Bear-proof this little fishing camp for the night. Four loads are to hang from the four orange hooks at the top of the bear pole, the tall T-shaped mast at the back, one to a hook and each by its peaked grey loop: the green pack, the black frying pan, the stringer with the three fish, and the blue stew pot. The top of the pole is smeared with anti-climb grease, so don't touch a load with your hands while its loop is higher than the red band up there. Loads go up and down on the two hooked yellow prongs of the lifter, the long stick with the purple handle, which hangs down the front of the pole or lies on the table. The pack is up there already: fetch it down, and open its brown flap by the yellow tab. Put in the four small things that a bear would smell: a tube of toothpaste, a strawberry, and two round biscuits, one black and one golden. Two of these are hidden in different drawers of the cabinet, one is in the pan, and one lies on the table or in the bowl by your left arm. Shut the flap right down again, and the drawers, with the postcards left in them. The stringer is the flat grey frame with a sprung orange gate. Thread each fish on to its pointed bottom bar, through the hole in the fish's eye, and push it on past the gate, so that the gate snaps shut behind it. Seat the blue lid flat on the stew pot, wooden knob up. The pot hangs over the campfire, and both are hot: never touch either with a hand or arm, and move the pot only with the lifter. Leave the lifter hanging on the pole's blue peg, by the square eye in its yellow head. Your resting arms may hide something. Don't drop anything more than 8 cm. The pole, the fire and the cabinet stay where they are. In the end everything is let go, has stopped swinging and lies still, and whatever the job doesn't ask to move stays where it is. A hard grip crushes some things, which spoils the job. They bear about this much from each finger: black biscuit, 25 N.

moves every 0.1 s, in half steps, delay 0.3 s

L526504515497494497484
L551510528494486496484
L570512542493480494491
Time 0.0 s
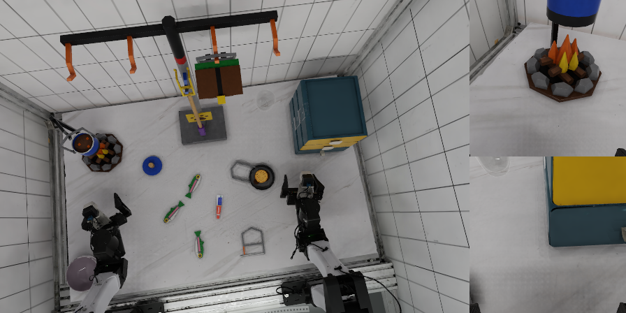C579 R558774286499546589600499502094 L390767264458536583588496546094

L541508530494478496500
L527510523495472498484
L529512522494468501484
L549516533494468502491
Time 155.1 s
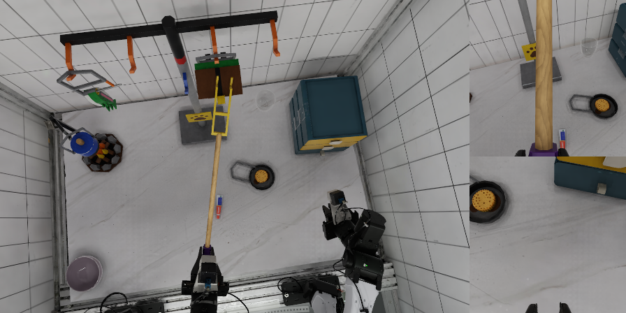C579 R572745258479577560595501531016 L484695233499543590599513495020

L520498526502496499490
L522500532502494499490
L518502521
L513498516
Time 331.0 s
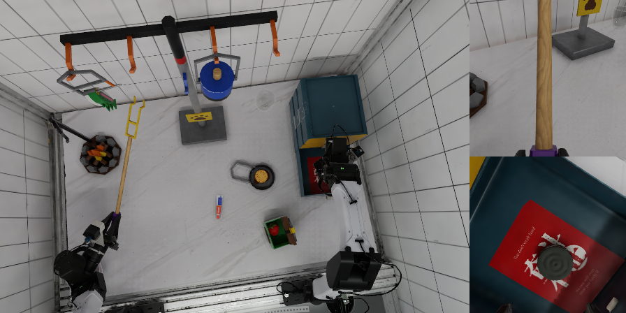C579 R582767291521596518559502419051 L406759253536527589593499463020

hold
hold
R498504501
R498504501
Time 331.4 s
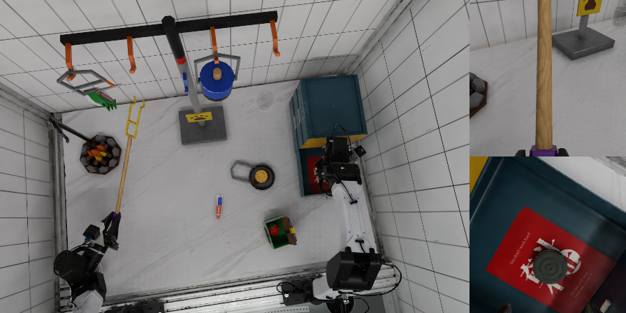C579 R584766291524595517558500419051 L406759253536527589593499463020

hold
hold
hold
R500532500500500500507
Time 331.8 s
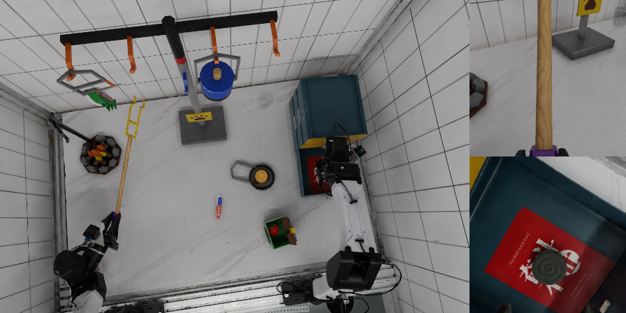C579 R584766291524596517558500419051 L406759253536527589593499463020

R500558500500500500507
R502576499
R502578499
R502564506
R502548510
R502540510
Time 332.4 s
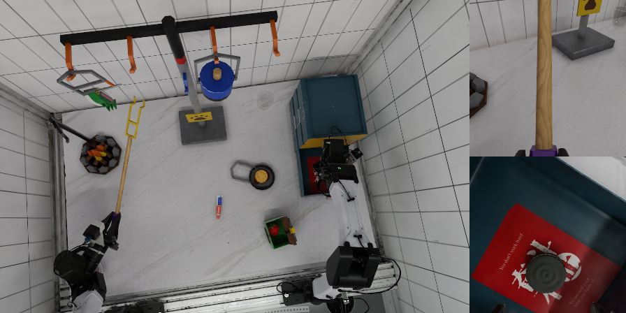C579 R584773289524596515558498419058 L406759253536527589593499463020

R502536506
R503532501
R502530499
R501528497
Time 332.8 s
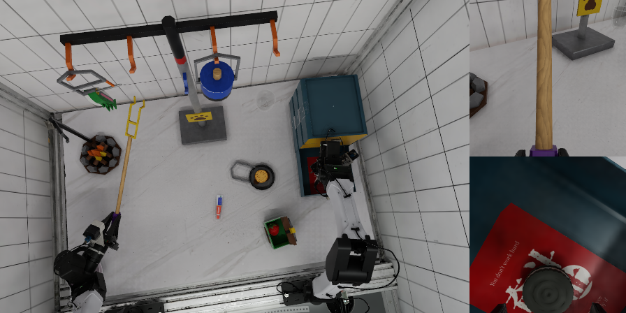C579 R584781290524596516558499419058 L406759253536527589593499463020

R501530497
R502530495
R502524495
R501518493
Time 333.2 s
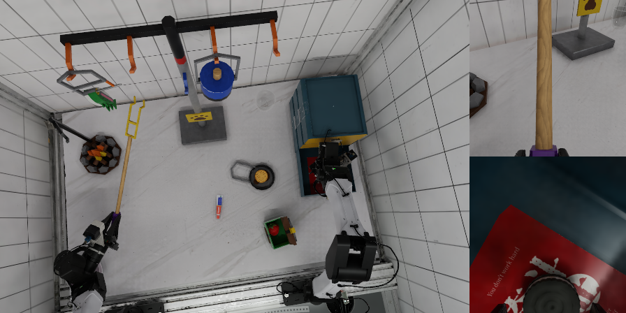C579 R584784291524596517558499419058 L406759253536527589593499463020

R502512495
R502512495
R501512493
R501512493
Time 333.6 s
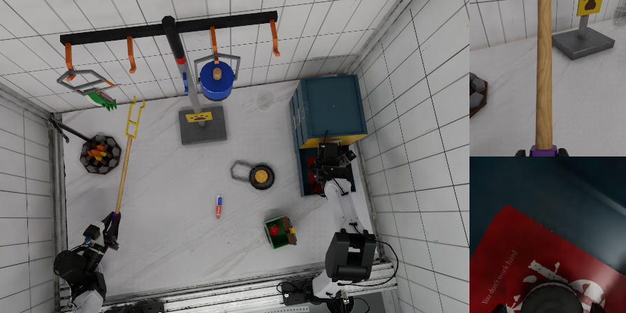C579 R584786291524596517558500419058 L406759253536527589593499463020

R501510493
R502506495
hold
hold
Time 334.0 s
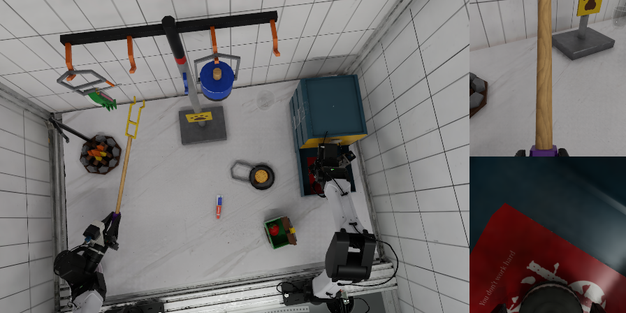C579 R584787291524596517558499419058 L406759253536527589593499463020

hold
hold
R500498500500500500495
R500498500498500501495
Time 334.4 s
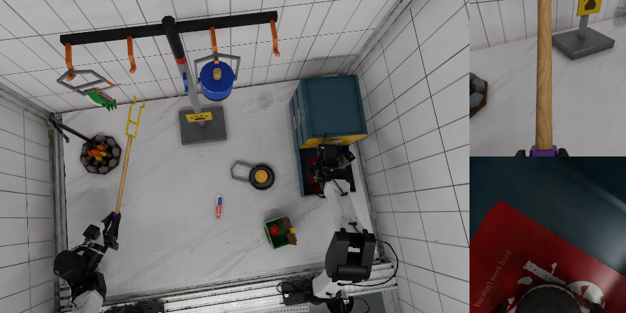C579 R584787290524596517558499419058 L406759253536527589593499463020

R500498500500500500495
R500498500500500500495
hold
hold
hold
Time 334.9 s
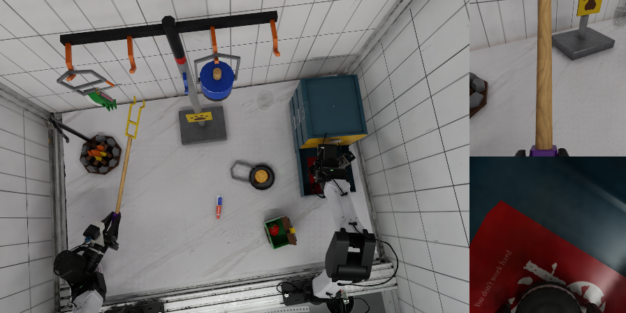C579 R584787290524596517558499419052 L406759253536527589593499463020

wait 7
R501498502500500500495
R501498502500500500495
R501498502500500500495
R499498503500500500495
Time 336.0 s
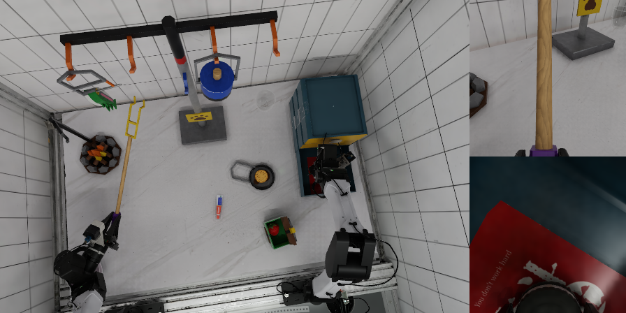C579 R584787290524596517558499419048 L406759253536527589593499463020

hold
hold
hold
hold
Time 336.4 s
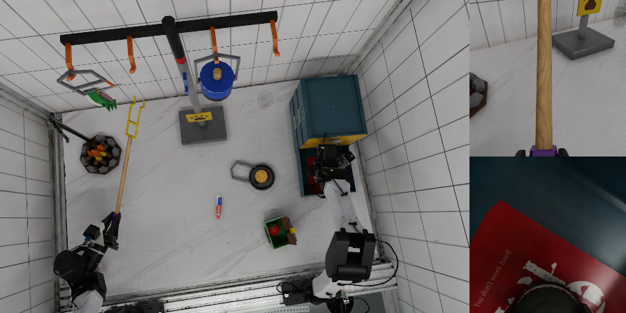C579 R584787290524596517558499419041 L406759253536527589593499463020

R500502500500500500495
R500502500500500500495
R500502500500500500495
R500502500500500500508
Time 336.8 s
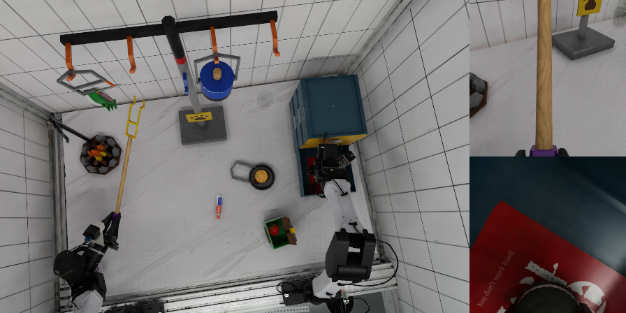C579 R584787290524596517558499419041 L406759253536527589593499463020

hold
R500468500
R500434500
R500396500
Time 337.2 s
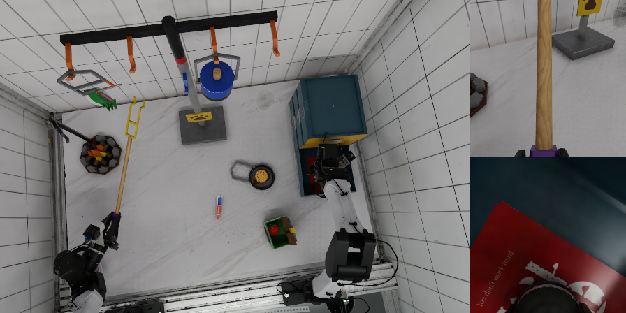C579 R584787290524596517558499419041 L406759253536527589593499463020

R500368496
R496354486500498500500
R493350475498494501500
R467384434487472501500
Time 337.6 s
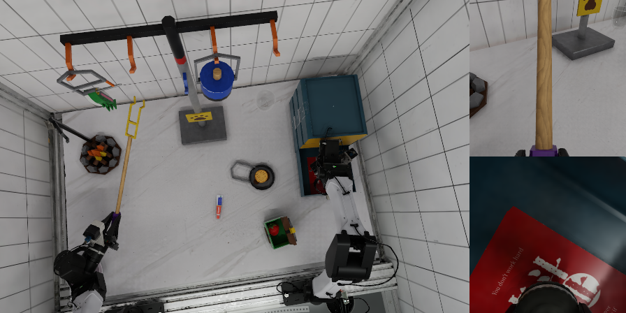C579 R584780292524596516558499419041 L406759253536527589593499463020

R441418397477448503500
R416450380473426503500
R405470384473410503500
R406486403479404502500
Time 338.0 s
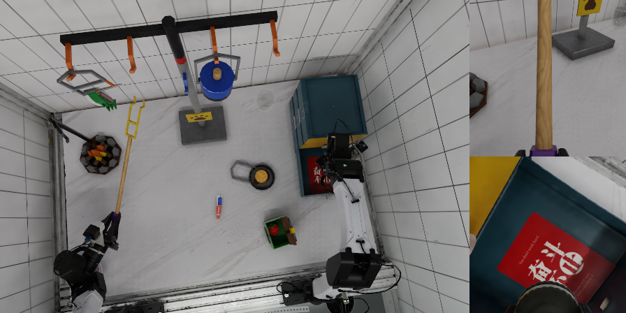C579 R583760291524595518563499422041 L406759253536527589593499463020

R410496423485400500500
R411498440492400497500
R410498452495398493500
R411498460501400491500
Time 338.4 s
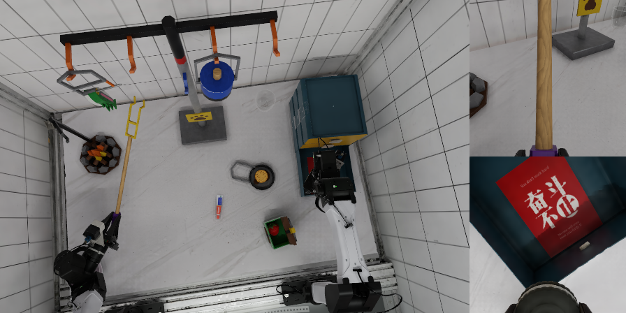C579 R569755276517597515589491455041 L406759253536527589593499463020

R411498466502400488500
R414500467504402485500
R417498468505402482500
R421500464505404481500
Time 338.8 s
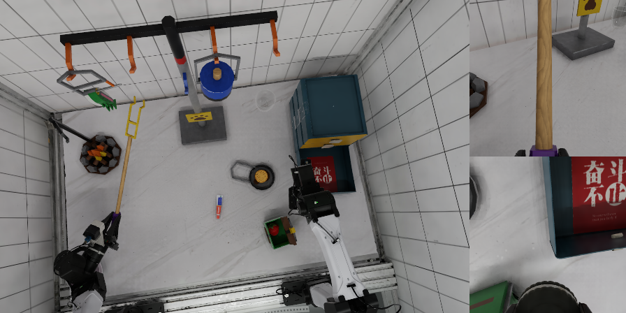C579 R555756267513598517599486505041 L406759253536527589593499463020

R428498464503404477500
R436500458502406475500
R443502453501406471500
R456506447496408469500
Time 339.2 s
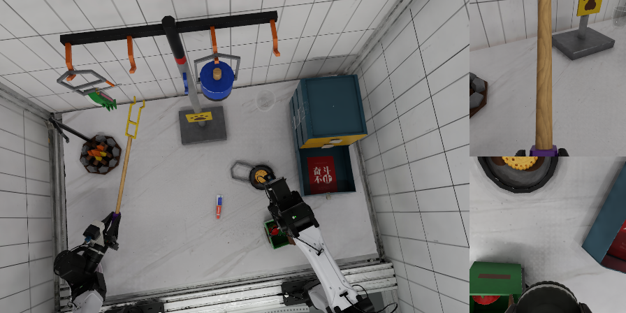C579 R541757261511597522583479552041 L406759253536527589593499463020

R463506444492410466500
R482510443487416464500
R495516439482420462500
R513520440478430464500
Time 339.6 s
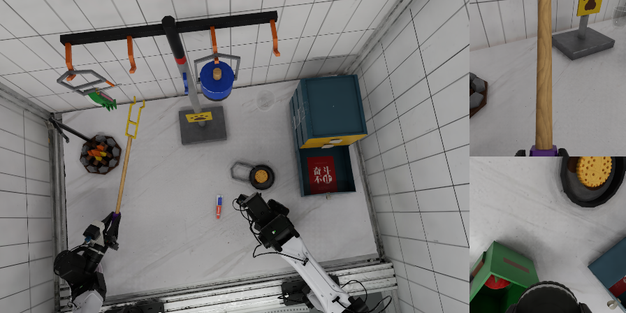C579 R531758254513596526545471584041 L406759253536527589593499463020

R523522442475438463500
R533522445472448464500
R540522446468452466500
R548524445463456466500
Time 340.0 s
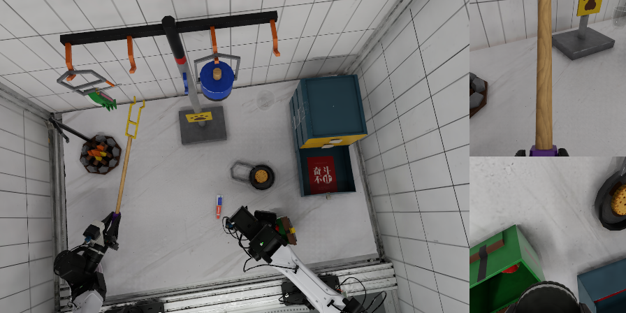C579 R527759247518595525505473596041 L406759253536527589593499463020

R555526440461456465500
R544520451468468472500
R532512462477480482500
R521506473486488488500
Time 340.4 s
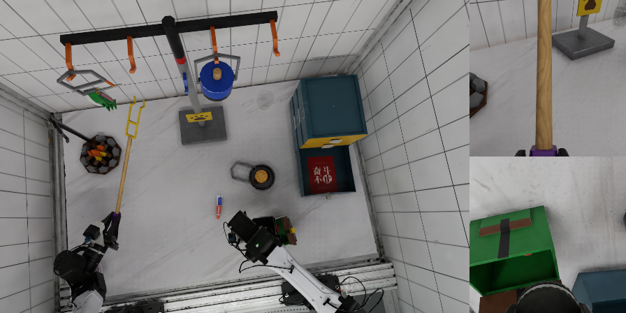C579 R531762242527595519480486597041 L406759253536527589593499463020

R517504478490494491500
R515504478491496493500
R515504478491496493500
R514504481493498494500
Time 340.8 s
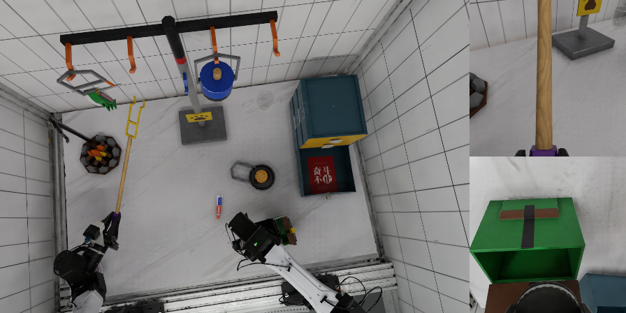C579 R534763239532594514470496595041 L406759253536527589593499463020

R509502485494498496500
R503500492
hold
hold
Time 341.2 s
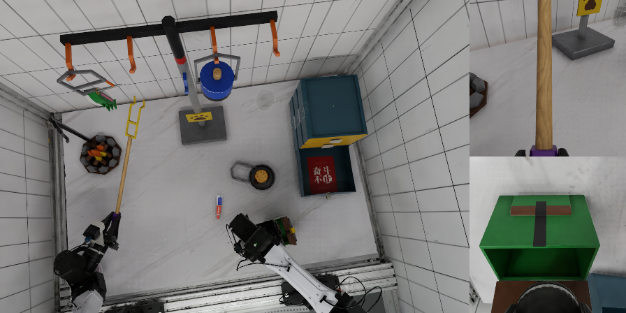C579 R536763237535593512469500595041 L406759253536527589593499463020

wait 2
R508520492
R514536487
R512536488
R501532502505502507500
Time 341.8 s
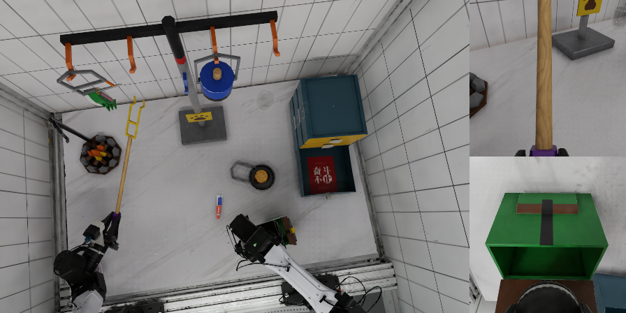C579 R537764236536593511468501595041 L406759253536527589593499463020

R492528512508502509500
R492530512508502509500
R492522512508502508500
R491518515508502508500
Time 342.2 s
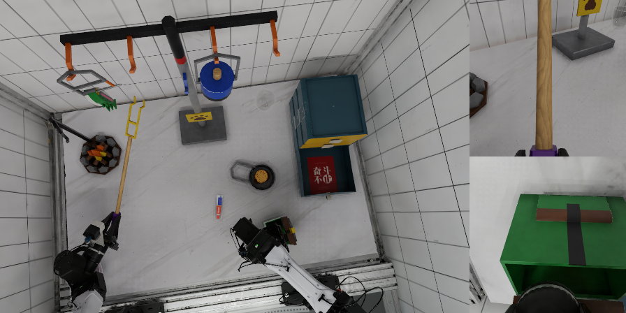C579 R540769233538592508468505595041 L406759253536527589593499463020

R491518515508502508500
R493520514505502507500
R494522511504502505500
R495522513504502505500
